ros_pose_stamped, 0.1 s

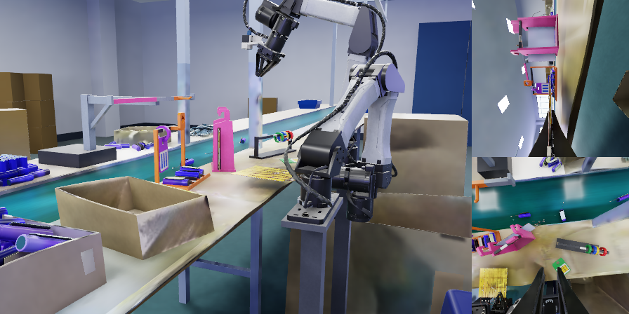R 300 -261 299, 49 -5 -87, -11 -99 -1, 20. L 99 24 32, 100 -3 1, 1 2 -100, 1. Camera -165 1025 258, 39 -90 -18, -92 -39 0
right_pose: {position: {x: 0.3003, y: -0.2608, z: 0.2985}, orientation: {x: 0.966, y: -0.052, z: 0.253, w: 0.010}}
right_gripper: {position: 0.0196}
left_pose: {position: {x: 0.0991, y: 0.0238, z: 0.0322}, orientation: {x: -0.487, y: 0.510, z: -0.504, w: 0.499}}
left_gripper: {position: 0.0009}

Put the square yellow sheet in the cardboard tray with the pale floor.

right_pose: {position: {x: 0.3003, y: -0.2607, z: 0.2986}, orientation: {x: 0.966, y: -0.052, z: 0.253, w: 0.010}}
right_gripper: {position: 0.0192}
left_pose: {position: {x: 0.1054, y: 0.0269, z: 0.0412}, orientation: {x: -0.502, y: 0.499, z: -0.504, w: 0.495}}
left_gripper: {position: 0.0000}
